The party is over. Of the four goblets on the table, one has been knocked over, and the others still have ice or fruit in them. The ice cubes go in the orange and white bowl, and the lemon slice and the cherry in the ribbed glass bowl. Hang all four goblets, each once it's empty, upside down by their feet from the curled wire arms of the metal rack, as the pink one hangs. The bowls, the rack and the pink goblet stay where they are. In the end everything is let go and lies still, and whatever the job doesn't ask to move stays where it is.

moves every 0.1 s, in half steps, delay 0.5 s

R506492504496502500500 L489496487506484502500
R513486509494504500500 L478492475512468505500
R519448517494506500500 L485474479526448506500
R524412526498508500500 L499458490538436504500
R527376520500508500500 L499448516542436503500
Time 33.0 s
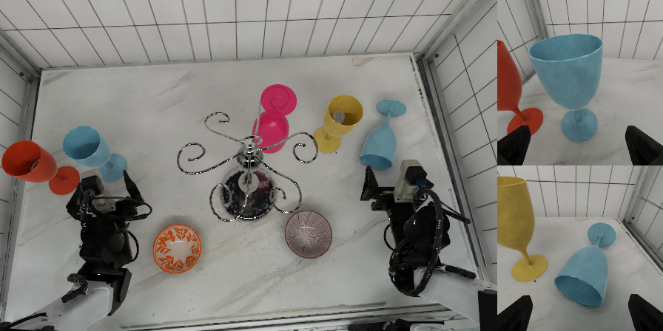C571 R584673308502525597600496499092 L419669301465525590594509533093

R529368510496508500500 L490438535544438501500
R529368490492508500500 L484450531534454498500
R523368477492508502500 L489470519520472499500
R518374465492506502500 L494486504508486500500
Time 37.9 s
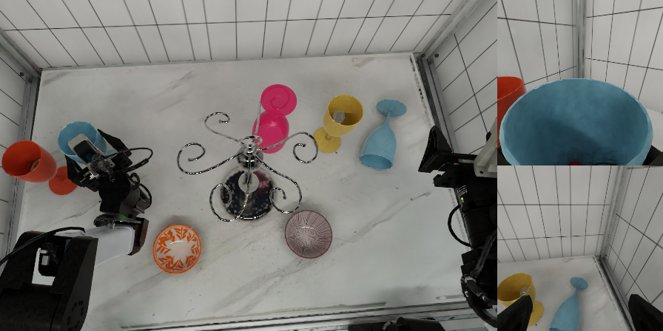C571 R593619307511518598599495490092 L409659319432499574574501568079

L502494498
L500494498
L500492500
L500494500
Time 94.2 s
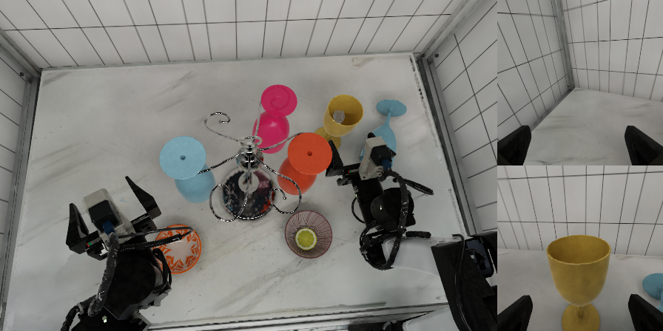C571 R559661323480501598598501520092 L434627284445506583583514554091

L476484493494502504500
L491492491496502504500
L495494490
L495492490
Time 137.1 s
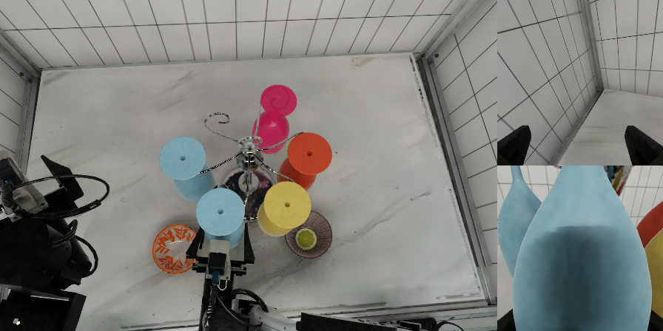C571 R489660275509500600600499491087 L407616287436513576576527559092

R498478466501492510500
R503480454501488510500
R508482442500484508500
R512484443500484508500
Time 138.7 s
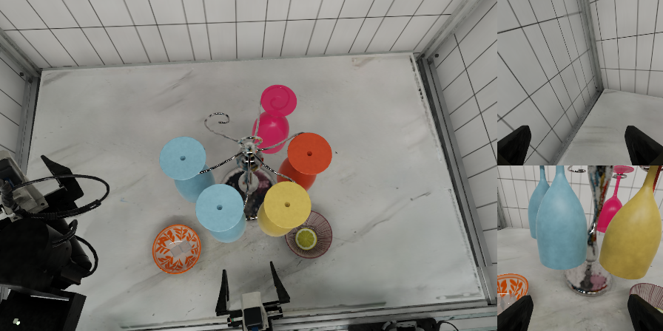C571 R503662253484501599598492516091 L407616287436513576576527559092

R614500563497526488500
R599492586495528490500
R586488601493528488500
R583478611489526487500
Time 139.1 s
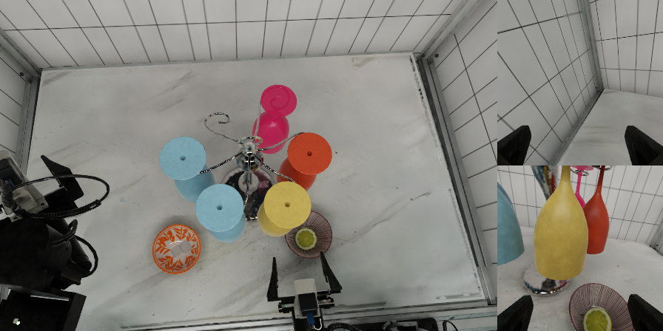C571 R528661259492502600598485508091 L407616287436513576576527559092

R577472613487522487500
R576476603485516487500
R575486591483512487500
R561496556485510489500
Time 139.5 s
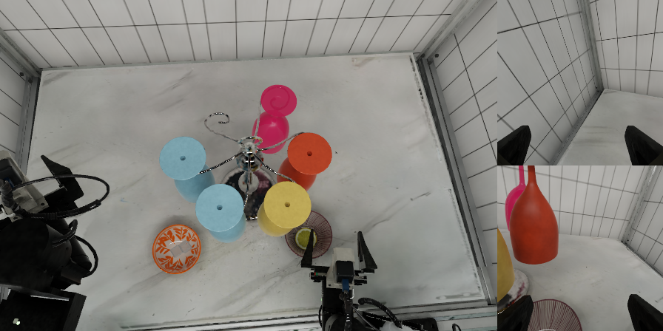C571 R548659272512503599598484489091 L407616287436513576576527559092

R548498529491510491500
R522498507496504494500
R510494501
R504490498
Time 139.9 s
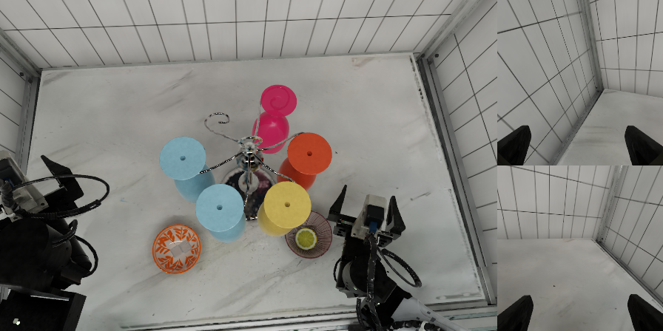C571 R565654291532507594593482469091 L407616287436513576576527559092

R504490498
R506490498
R506490498
R504490498
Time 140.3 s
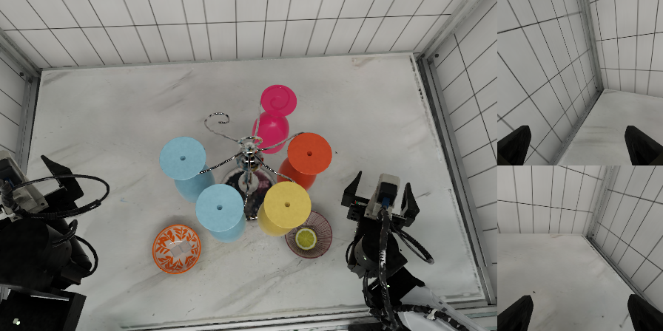C571 R572655296538512592591477466091 L407616287436513576576527559092

R502490498
R502492498
R500494500
hold
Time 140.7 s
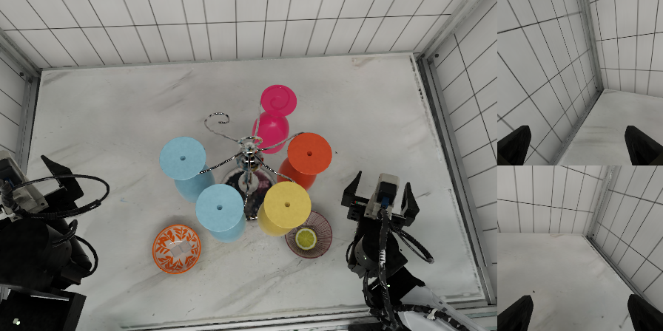C571 R572655296538512592591476466091 L407616287436513576576527559092

hold
hold
hold
hold
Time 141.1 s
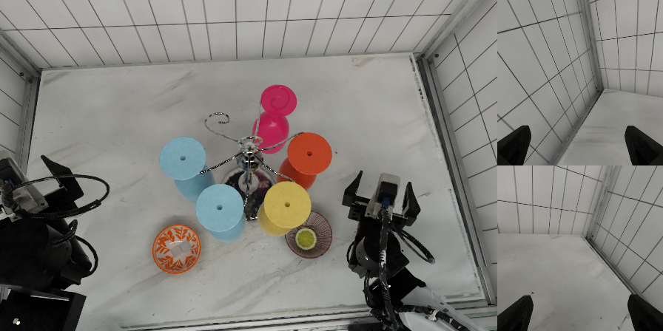C571 R573654296538511592591475466091 L407616287436513576576527559092

hold
hold
hold
hold
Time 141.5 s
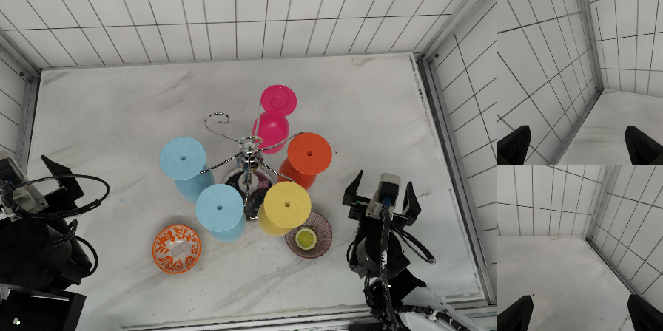C571 R572653296537510592591476466091 L407616287436513576576527559092

hold
hold
hold
hold
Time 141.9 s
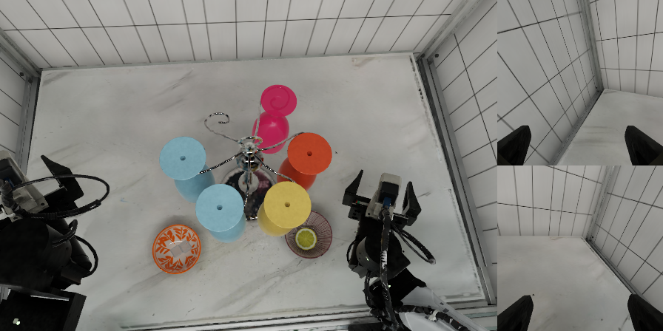C571 R572653296537510592591476466091 L407616287436513576576527559092

hold
hold
hold
hold
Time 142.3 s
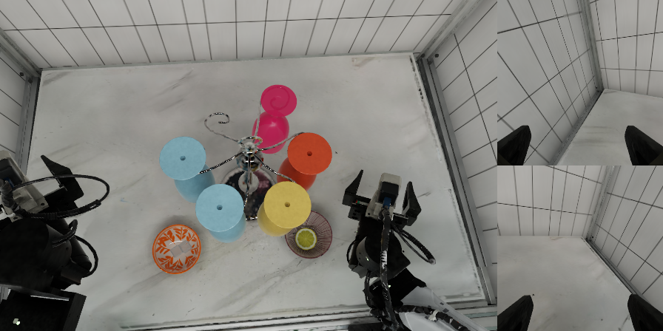C571 R572653296537510592591476466091 L407616287436513576576527559092

hold
hold
hold
hold
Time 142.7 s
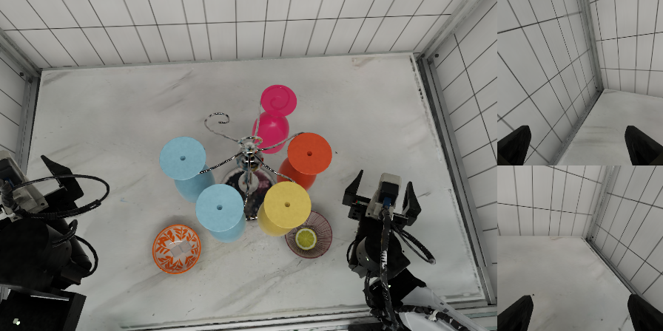C571 R572653296537510592591476466091 L407616287436513576576527559092

done
